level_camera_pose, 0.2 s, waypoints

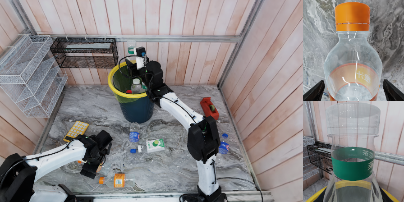R -85 476 651, -54 -11 84, 84 0 54, 53. L -268 843 277, -12 99 3, 28 1 96, 90. Camera 874, 1 77 64, 100 -1 0
R479619413446489584584500554053 L433711319488599503528501596090

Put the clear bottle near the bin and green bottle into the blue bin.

R479622413447486583584500554031 L433713320488599504528499596091
